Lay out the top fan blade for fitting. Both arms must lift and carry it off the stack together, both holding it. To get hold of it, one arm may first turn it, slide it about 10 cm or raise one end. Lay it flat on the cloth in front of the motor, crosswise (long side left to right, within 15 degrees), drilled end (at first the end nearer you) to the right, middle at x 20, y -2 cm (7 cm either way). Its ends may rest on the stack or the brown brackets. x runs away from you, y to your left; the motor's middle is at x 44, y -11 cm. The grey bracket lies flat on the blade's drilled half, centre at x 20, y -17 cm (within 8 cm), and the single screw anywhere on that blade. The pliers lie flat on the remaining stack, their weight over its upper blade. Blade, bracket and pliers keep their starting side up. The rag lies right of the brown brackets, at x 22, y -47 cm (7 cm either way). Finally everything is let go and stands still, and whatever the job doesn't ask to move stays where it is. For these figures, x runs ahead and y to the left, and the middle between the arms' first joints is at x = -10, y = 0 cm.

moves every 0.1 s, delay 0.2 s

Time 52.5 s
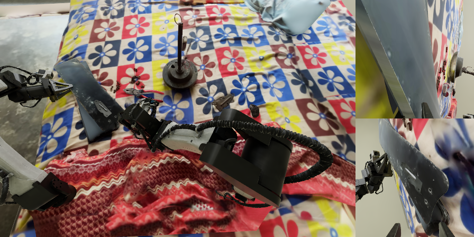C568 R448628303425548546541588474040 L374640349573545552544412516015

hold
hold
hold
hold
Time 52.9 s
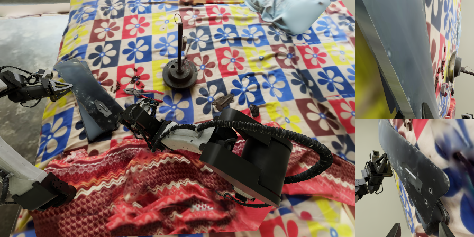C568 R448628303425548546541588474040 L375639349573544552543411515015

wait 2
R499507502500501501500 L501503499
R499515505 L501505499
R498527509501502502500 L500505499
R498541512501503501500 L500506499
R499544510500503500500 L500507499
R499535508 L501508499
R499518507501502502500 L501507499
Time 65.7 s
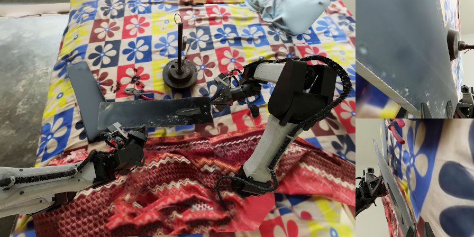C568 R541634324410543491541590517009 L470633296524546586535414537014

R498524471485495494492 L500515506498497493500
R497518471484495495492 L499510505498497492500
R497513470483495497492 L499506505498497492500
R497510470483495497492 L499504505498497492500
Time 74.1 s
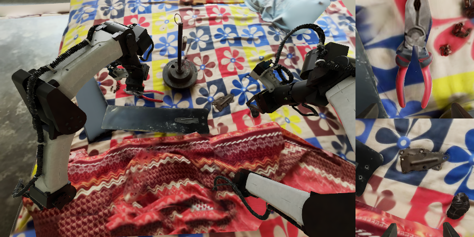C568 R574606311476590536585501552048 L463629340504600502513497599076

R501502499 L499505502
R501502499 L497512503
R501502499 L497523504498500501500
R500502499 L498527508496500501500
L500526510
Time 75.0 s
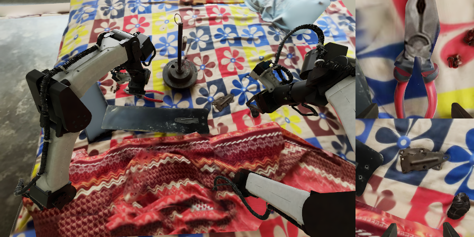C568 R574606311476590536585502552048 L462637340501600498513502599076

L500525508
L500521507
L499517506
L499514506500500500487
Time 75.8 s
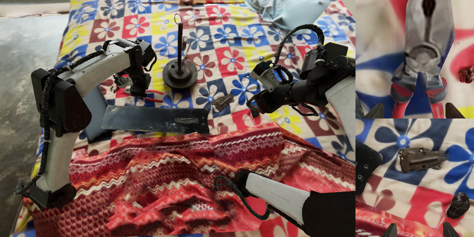C568 R574606311477590536585501552048 L462643339501600497513503599064

L498510503
L499505501499500500477
L500500501500500500477
L501498500500501499486
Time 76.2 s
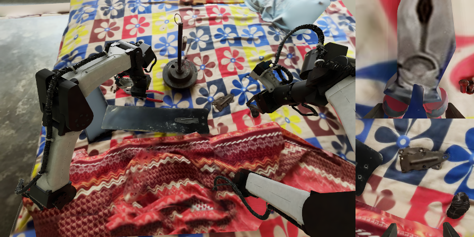C568 R574606311477590536585501552048 L462646340501600497512503599059

L501498500500501500487
L501498500500501500487
L501498500
L501498500
hold
L501498500
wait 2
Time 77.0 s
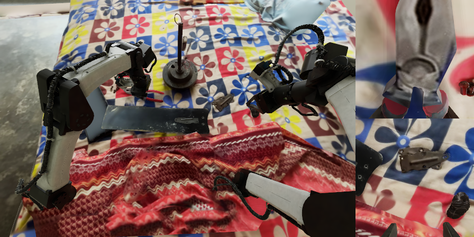C568 R574606311477591536585501552048 L462646340501600497513503599054

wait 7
L500492500501500499490
L500486500
L500471500504500498490
L500456500505500497490
L500452500506500497490
L500447500507500496490
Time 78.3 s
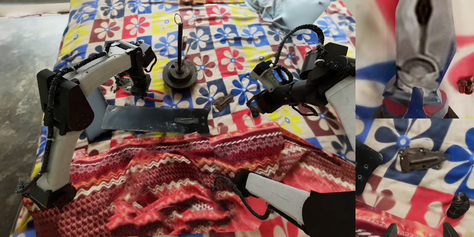C568 R574606311477591536585501552048 L462646341501600497513503599054

L501451501507500496490
L501458501507500496490
L501467501505500497490
L500472500505500497490
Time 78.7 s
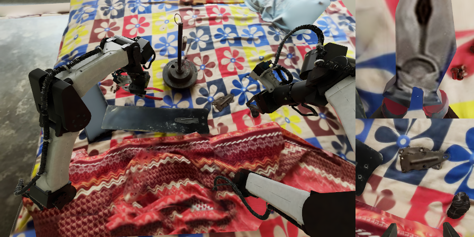C568 R574606311477591536585501552048 L462640340502600498513501599054

L500473500504500497490
L501473501504500497490
L500475500504500498490
L500481500503500498490
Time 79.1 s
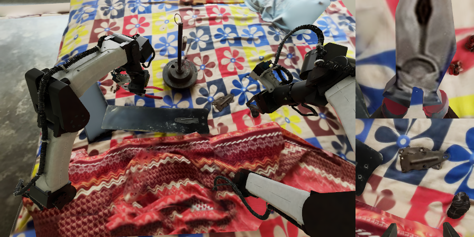C568 R574606311477591535585501552048 L462638341502600500513500599054

L500489500
L500498500
L500505499
L500506499
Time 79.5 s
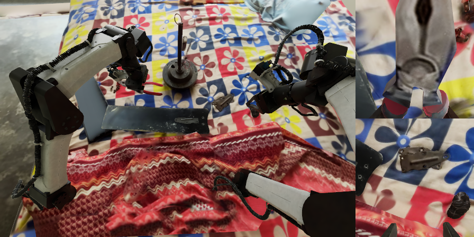C568 R574606311477591535585501552048 L462631341504600504513496599054

L500506499
L500506500
L500506500
L500506500
L500506500
L500506500
L500506500
L493505500499501501490
L485505500499503501490
L464505500499510502490
L447501503500518502490
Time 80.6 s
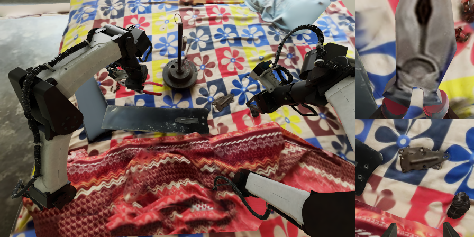C568 R574606311477591535585501552048 L461632341504600503514497599054

L431490509504525500490
L425478515508530498490
L423474517509534498490
L424477515508537498490
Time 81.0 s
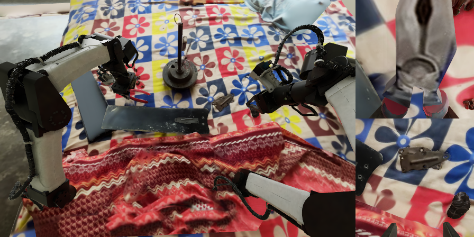C568 R574606311477591535585501552048 L442639338500600492527508596054

L424483512507539499490
L423487509505539500490
L425488509505539500490
L427488509505540500490
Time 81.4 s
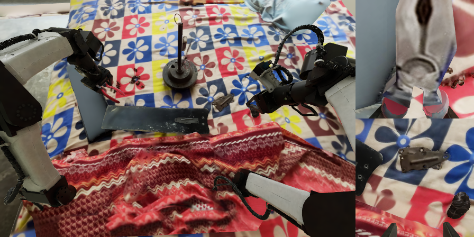C568 R574606311477591535585501552048 L415636341501600493553506584054

L448497509505532500490
L466507509504523500490
L487514507503515501490
L499517508502510501490
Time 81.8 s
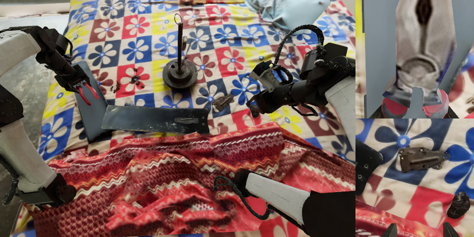C568 R574606311477591535585501552048 L392635341501600494575503566054

L502519508502506501490
L502519508502504501490
L502519508502503501490
L502518508502502501490
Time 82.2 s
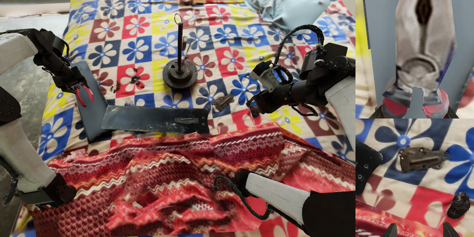C568 R574606311477591535585501552048 L390638341501600495581503559054

L502515508
L502512507
L502510507
L503509506
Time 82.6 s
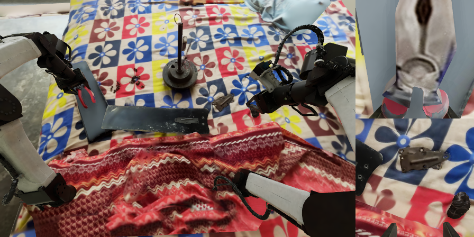C568 R574606311477591535585501552048 L390640342500600495581503558054

L503509506
L503509506
L502507505
L502505504
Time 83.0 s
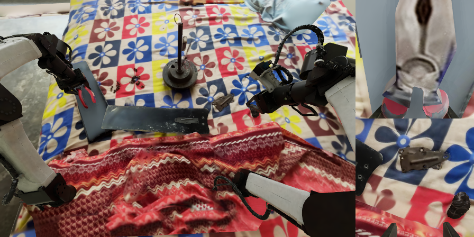C568 R574606311477591535585501552048 L390641342500600495581502558054

L501502502
hold
hold
L500500500500500501514
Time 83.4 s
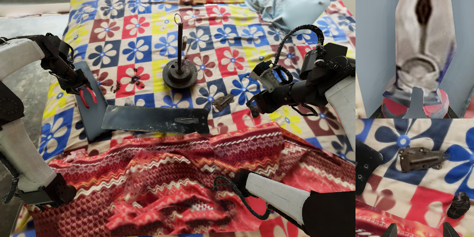C568 R574606311477591535585501552048 L390643343500600496582502557054

L500500500500500500514
L500499500500500500511
L499499498
L499491498
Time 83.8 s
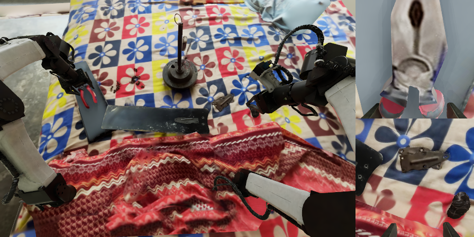C568 R574606311477591535585501552048 L391643344500600497582502557066

L499484498
L503473499
L507462500
L516465500499511500490
L523474498497522500490
L540486499496538500477
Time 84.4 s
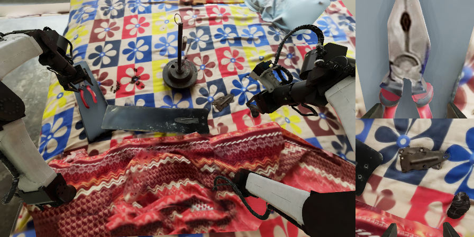C568 R574606311477591535585501552048 L392637346499600500583501556065

L552492503496551501482
L557499506496556501476
L556505505494556501485
L538505500494544501487
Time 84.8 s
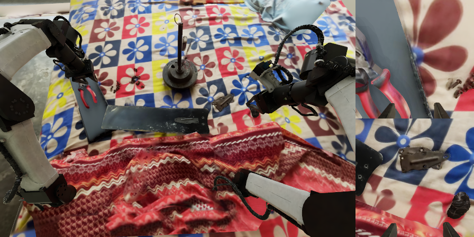C568 R574606311477591535585501552048 L406632350499600502597501522037

L522502497494533501494
L507499492494519501500
L497498493495510501500
L495499491495504501500
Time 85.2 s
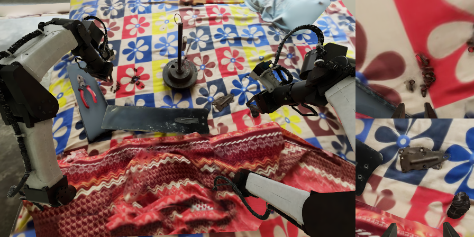C568 R574606311477591535585501552048 L423634353498600502597502475021

L495500492495502501500
L495500493496501500500
L495500493496500500500
L496500494497500500500
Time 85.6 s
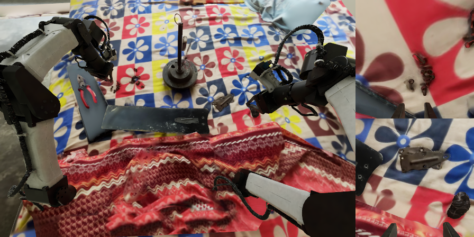C568 R574606311477591535585501552048 L423634353498600501596502472021

L496500496
L497500498
L497500499
hold
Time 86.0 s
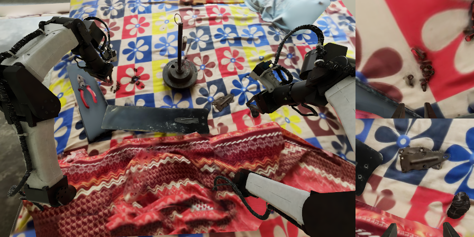C568 R574606311477591535585501552048 L422634351498600499596502471021

hold
hold
hold
hold
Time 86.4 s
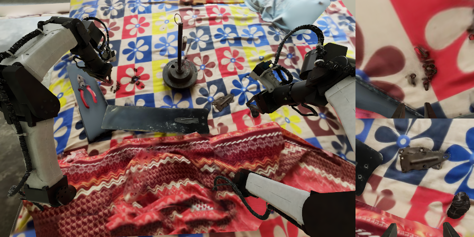C568 R574606311477591535585501552048 L421634351498600498596502472021

L500504501500495500500
L498507501499490500500
L497514502499485500500
L496522502499482500500
L497527503500485500500
L499529505501490500500
L501524508503494500500
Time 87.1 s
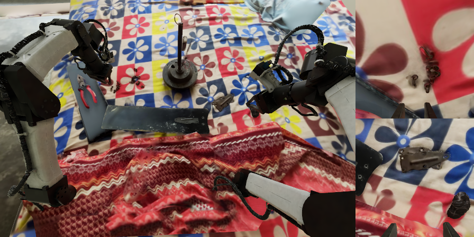C568 R574606311477591535585501552048 L420636350497600496598502481021

L502519509504495500500
L502516509504496500500
L502514509503497500500
L502513508503497500500
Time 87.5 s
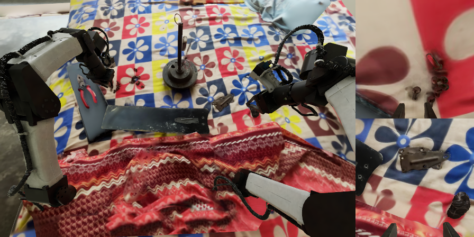C568 R574606311477591535585501552048 L420643349497600494599502486021

L502514507503497500500
L502512506503497500500
L502509506502498500500
L502506506503498500500
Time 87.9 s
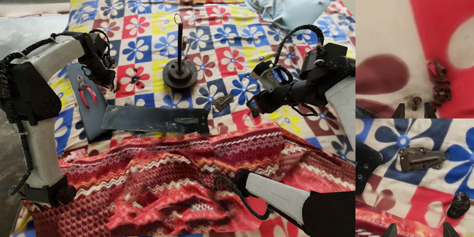C568 R574606311477591535585501552048 L420646350497600495599502486021

L502506506503498500500
L502506506503498500500
L502506505502498500500
L502506504
L502506504
L502506504
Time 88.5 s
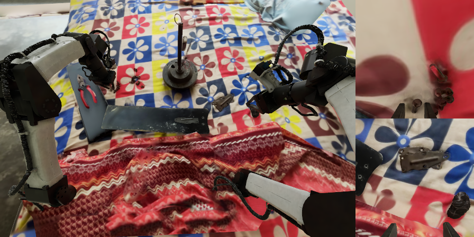C568 R574606311477591535585501552048 L420646350497600495599502487020

L502506504
L502506504
L502506504
L502506504
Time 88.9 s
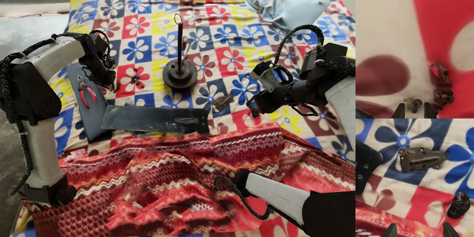C568 R574606311477591535585501552048 L420646350497600495599502488020

L501506504
L501506504
L502505504
L502503504502500500493
L501500504502500500493
L502500504502500499492
L504500504501500498495
L505500503
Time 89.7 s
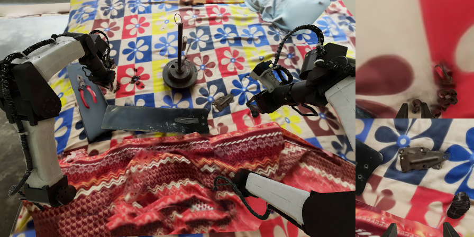C568 R574606311477591535585501552048 L419646350495600495599504489012

L506501503
L506501503501501497491
L506501503501501497491
L505501502
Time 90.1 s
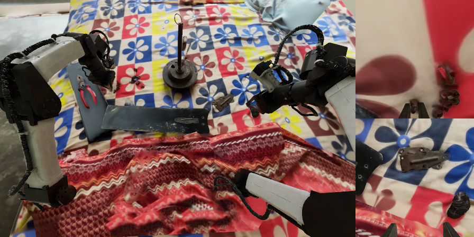C568 R574606311477591535585501552048 L419646350495600495599504489007

L505501502
L505501502
L505501502
L504501501
L502501501
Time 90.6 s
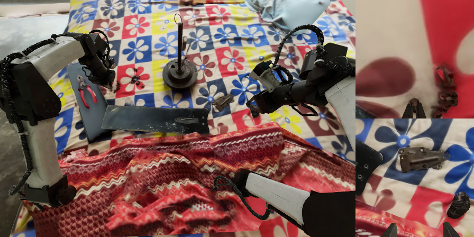C568 R574606311477591535585501552048 L419646351496600496599504489004

L502501501
L502501501
L502501500
hold
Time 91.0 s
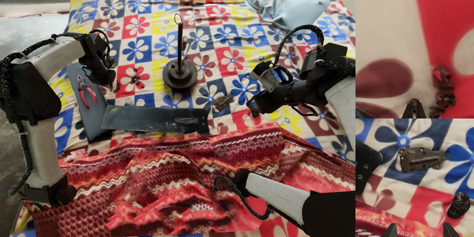C568 R574606311477591535585501552048 L420646351497600496599503489004

hold
hold
hold
hold
L500494500501500501497
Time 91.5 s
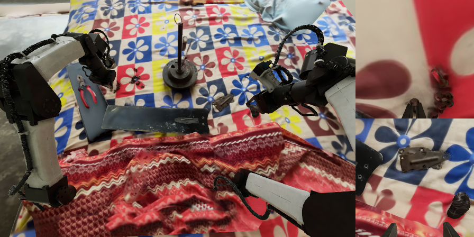C568 R574606311477591535585501552048 L420646351498600497599502489004

L499486500
L501467497505500500497
L502448495508500500497
L517446477507502501497
L532444461506505501497
L547452447505507501497
L554463443504507501497
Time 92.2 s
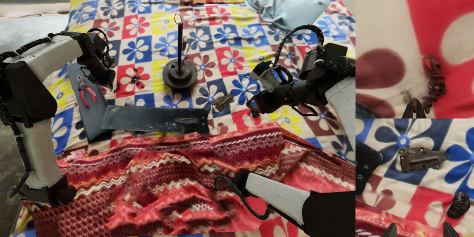C568 R574606311477591535585501552048 L423642347499600497599500487004

L552472441504505502497
L549476442504503502497
L546477445505502502497
L544477449505501501497
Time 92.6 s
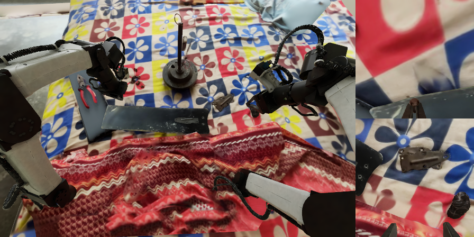C568 R574606311477591535585501552048 L442638327499600494597500474004

L529487465506499501497
L515497479506496500497
L502499493506495500497
L496495502507494500497
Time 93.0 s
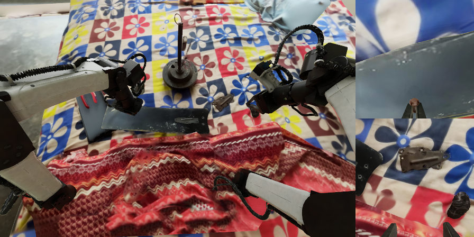C568 R574606311477591535585501552048 L457639310497600493594500466004

L497491505507496500497
L496492503506496501497
L494493501505497501497
L493495501505497502497
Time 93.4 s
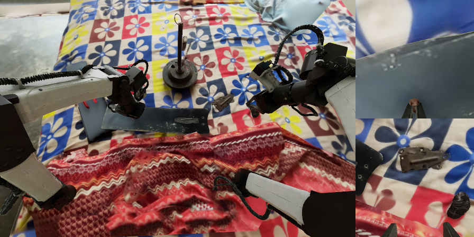C568 R574606311477591535585501552048 L458643309498600494595500469004

L493495500504497502497
L493495500504497502497
L493494500504497502497
L493494500504497502497
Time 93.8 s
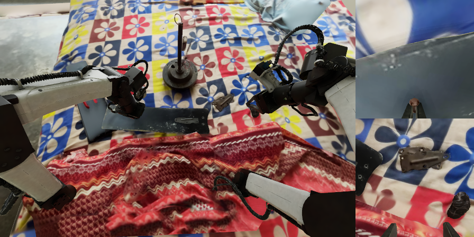C568 R574606311477591535585501552048 L458643309498600495595500469004

L493494500503497502497
L493494500503497502497
L493494500503497502497
L494494500503497502497
L494495499503498502497
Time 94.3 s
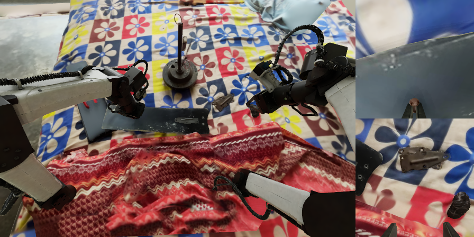C568 R574606311477591535585501552048 L458643309499600495595500469004

L494495499502498502497
L495495500502499502497
L495495501
L496495500
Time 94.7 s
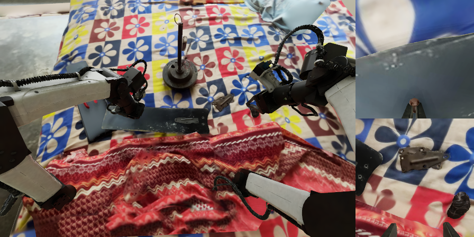C568 R574606311477591535585501552048 L458643309500600497596499471004

L497496500
L498496499
L499496499
L500496499
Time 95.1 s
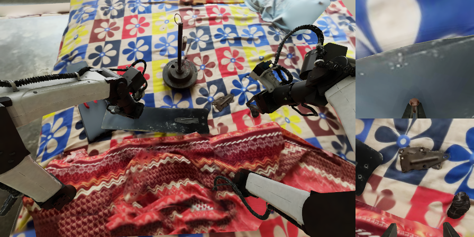C568 R574606311477591535585501552048 L457643309498600498596502471004

L501496498
L501497498
L501497498
L500498499
